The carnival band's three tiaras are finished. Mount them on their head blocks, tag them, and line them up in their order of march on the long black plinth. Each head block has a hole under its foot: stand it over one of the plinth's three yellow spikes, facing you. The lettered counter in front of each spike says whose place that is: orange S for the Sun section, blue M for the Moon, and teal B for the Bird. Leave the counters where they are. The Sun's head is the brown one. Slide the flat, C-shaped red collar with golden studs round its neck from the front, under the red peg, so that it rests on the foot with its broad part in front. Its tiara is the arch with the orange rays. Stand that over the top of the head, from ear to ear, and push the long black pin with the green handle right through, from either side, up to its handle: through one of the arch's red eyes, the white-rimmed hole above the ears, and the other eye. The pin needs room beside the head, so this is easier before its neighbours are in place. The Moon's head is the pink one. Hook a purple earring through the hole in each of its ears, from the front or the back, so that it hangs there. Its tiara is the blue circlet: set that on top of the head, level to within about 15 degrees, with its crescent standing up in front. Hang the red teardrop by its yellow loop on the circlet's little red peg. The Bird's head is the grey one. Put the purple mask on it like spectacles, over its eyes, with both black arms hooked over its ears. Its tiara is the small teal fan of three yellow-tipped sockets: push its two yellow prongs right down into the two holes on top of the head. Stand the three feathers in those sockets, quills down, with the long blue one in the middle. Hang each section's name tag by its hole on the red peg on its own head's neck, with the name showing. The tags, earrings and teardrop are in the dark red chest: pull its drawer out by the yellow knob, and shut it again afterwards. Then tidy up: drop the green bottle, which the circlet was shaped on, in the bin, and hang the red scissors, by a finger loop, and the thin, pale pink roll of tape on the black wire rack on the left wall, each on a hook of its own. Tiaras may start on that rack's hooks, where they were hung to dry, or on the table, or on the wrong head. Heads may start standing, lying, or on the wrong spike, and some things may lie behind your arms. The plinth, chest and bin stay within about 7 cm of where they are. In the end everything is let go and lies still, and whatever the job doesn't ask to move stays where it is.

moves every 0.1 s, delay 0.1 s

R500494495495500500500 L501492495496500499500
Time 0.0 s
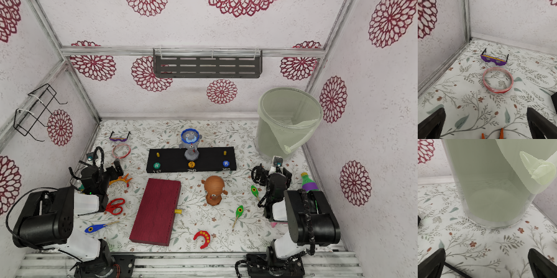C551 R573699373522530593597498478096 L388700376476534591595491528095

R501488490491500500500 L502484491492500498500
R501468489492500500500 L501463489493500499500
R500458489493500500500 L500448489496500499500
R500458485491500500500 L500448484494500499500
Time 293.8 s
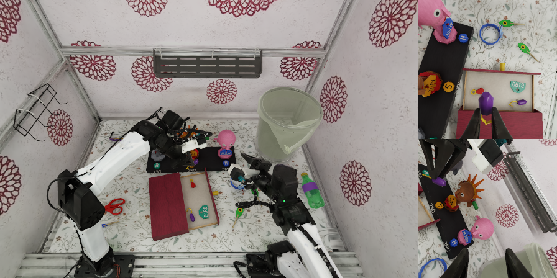C551 R526653349444520580537419546040 L485671357551585508528492404012

R480512497516493480491 L506488493498501495500
R480511498517493480495 L506488493498501496500
R479513499516493480500 L505489494499501496500
R479515500516493479500 L504490496500501497500
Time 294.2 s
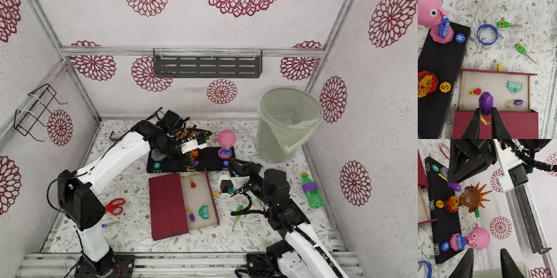C551 R518655346439519577516408535031 L485670356553584506528489405012

R478514501516493479500 L503493497
R478513501516493480500 L501494499
R477513502517493480500 L500495500
R478513503516493481500 L500495500
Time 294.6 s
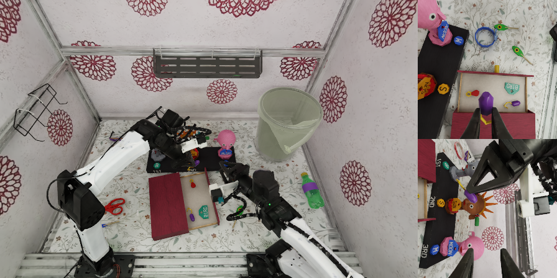C551 R510659345435521573494403522031 L486670356554584505528488405012

R486510504513495486500 L500496500
R488508505511496488500 L499497500
R489505504510497491500 L499498500
R487506504509496491500 L499498499
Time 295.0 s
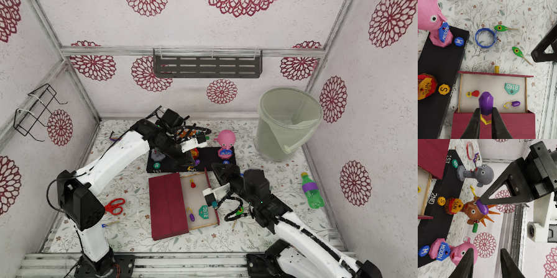C551 R505663346434524571479403512031 L486669356555584505528488405012

R488504504508497493500 L499498499
R492501504507498495500
R492499504506498497500
R492499504505499497500
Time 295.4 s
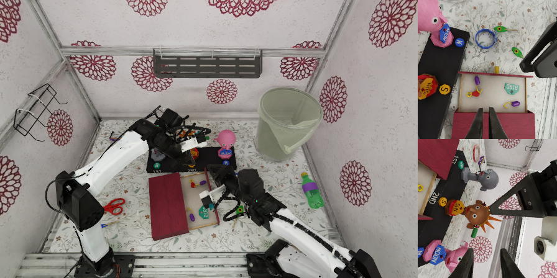C551 R502665347433525570471404507031 L486668356555583506528489405005

R500500500500500500500 L500500500
R500500500500500500500
hold
hold
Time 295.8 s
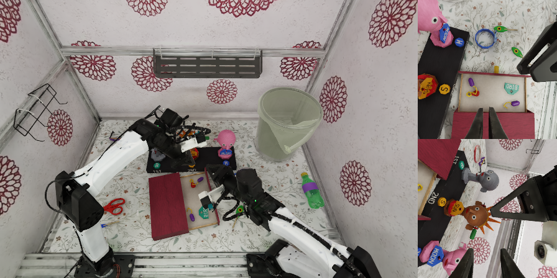C551 R501666347432525569470405506031 L486668356555583506528488405005

hold
hold
hold
hold
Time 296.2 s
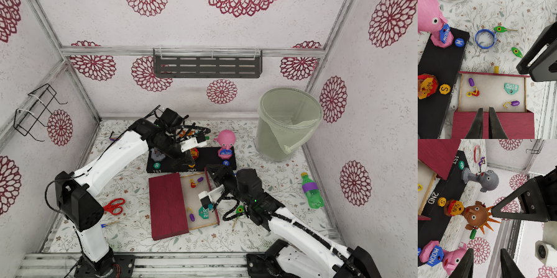C551 R501666347432525569470405506031 L486667356555583506528489405005

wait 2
R501505501494507502500 L491496505504494496500
R502509501489513503500 L481491509509488493500
R501512500486517504500 L468487508511483491500
R501513499484519504500 L460481510513481489500
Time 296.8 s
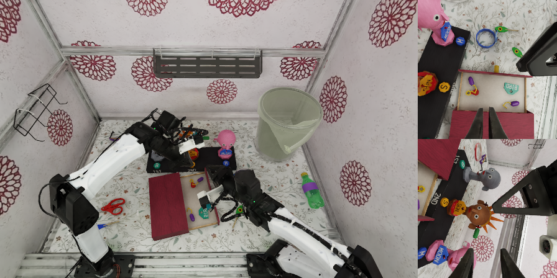C551 R500667346437528572473405514031 L481668354557581512534490406005

R503513501487518503500 L468482512512484490500
R504513501487518503500 L468486512511485492500
R505514501487518503500 L467490511510486493500
R503513500487517503500 L465494509509486494500
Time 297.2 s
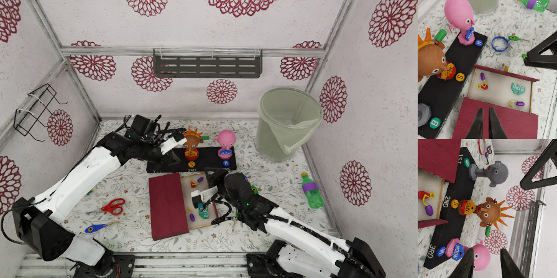C551 R499670345446536576479407529031 L470662355561574529548496412005

R503512499487517503500 L462491507509486493500
R502513498487517503500 L462487507510486492500
R502514498488516503500 L462489507510487492500
R503515497487517503500 L462488506510487492500
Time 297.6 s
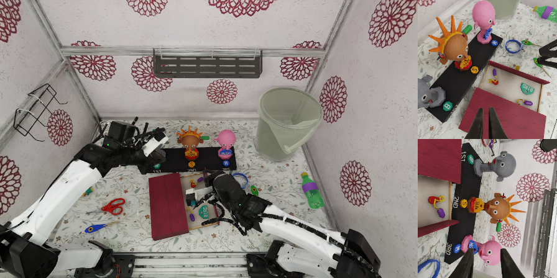C551 R497672345455543578487410542031 L456659354559567545561500421005

R503516496487517502500 L463488505510488491500
R502514496488516502500 L466488505509489491500
R502514495488517502500 L465488505509489491500
R503516495487517502500 L465487505510489491500
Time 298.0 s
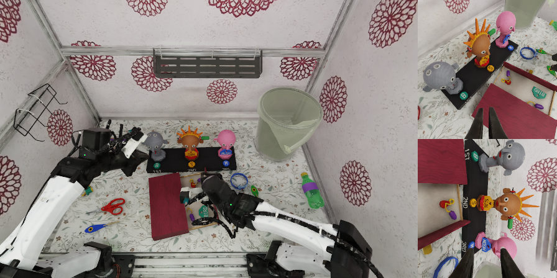C551 R495675343463551578497416554031 L443655354555559559572501431005

R503515495488516501500 L467489505509490492500
R504516494487517501500 L466488504510489491514
R504517493487517501500 L465486505511489491500
R504516493488516501500 L468489505510490492496
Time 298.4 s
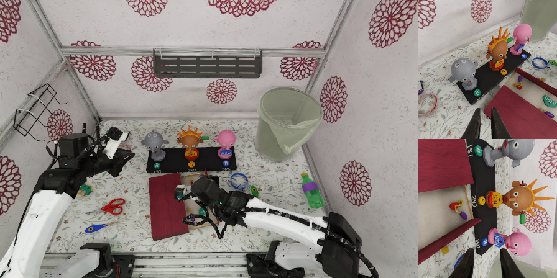C551 R493677342472559575508423563031 L430652354549550572582501443018

R504517492487517501500 L467487505511489492489
R504519491485519500500 L466487505511487491494
R505516493488515499500 L474491505509490493500
R505517492487516499500 L481493505508492494500
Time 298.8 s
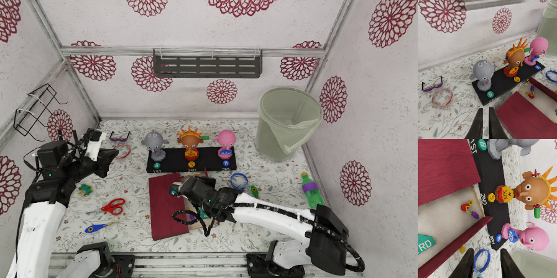C551 R491680341480568571520432571031 L418648354539540583591499458005

R506519490486518499500 L485496505507494496500
R502520488483520500500 L489500504505496497500
R501522486482520501500 L493499504504498498500
R504523485480521501504 L498499505504500499500
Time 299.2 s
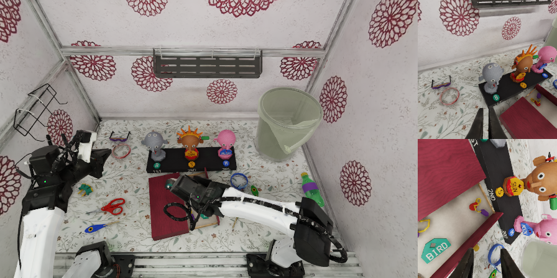C551 R488683340488576564535443574031 L415648354536536586593497462005

R504523484480521500500 L498500505503500499500
R504524483479521500500 L498501505
R504524482479521500500 L498500505
R505524482478521500500 L499500504
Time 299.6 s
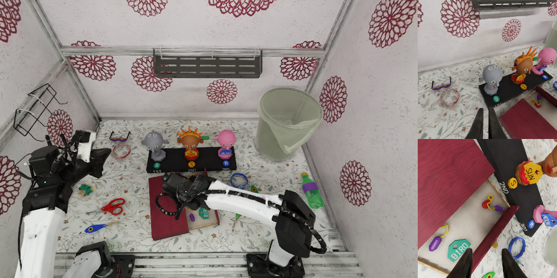C551 R485688338495585552552458574034 L415648354536535586593497463005

R505524481478520500500 L499500503
R505524483478521500500 L499501502
R506524483478521499500
R505525483478521499500
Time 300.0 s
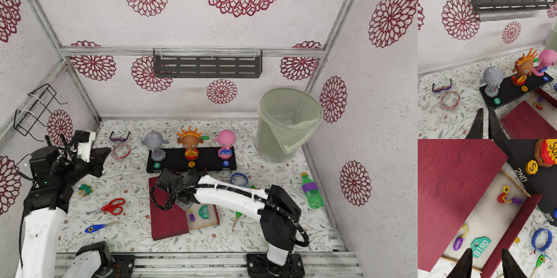C551 R482692336498593536568475569034 L415647355536533587593498462005

R506525482478520499500
R506525482477520499500
R506524483478519499500
R507519485482515498500
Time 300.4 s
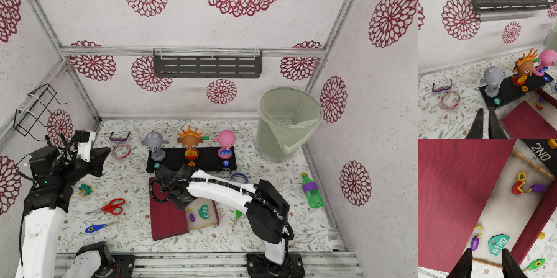C551 R480698334498598520581490558034 L415647355536533587593498462005

R508518485484512497500
R508516486486510497500
R508517488487510497500
R509517489487509496500
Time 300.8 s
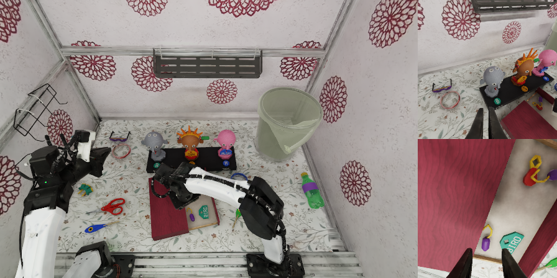C551 R479701333497599510587498549034 L415647355536533587593498462005

R510514490490507496500
R510513491491506496500
R510513492491505495500
R511514492491505495500
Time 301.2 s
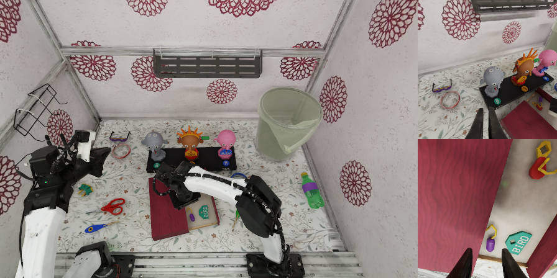C551 R479703332496600504590502544034 L415647355536533587593498462005

R511513493492503495500
R511510493494502495500
R511508492495501495500
R511508493495501495500
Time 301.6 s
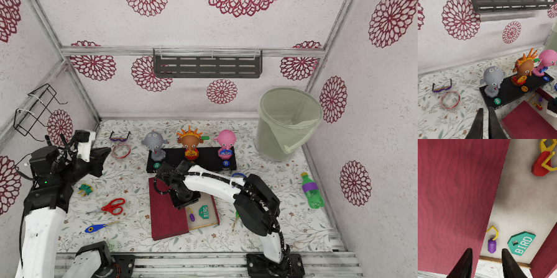C551 R479705332496600502591503541034 L415647355536533587593498462005

R511508492495500494500
R511508492495500494500
R511508493496500494500
R509506495497500496500
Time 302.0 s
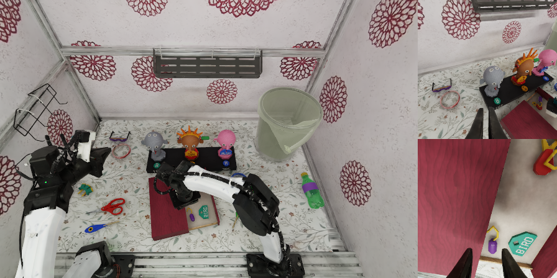C551 R479706331497600500591503541034 L415648355536533587593497462005

R507503496498500497500
R506502497
R504502498
R503502499
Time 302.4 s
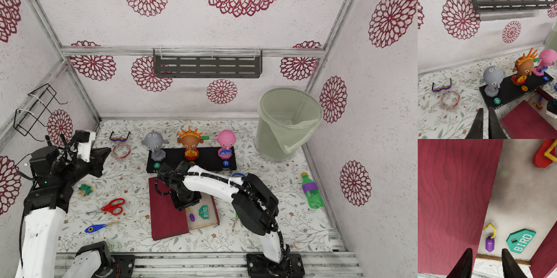C551 R481707331500600498591501541034 L415648355536534587593497462005

hold
hold
hold
hold
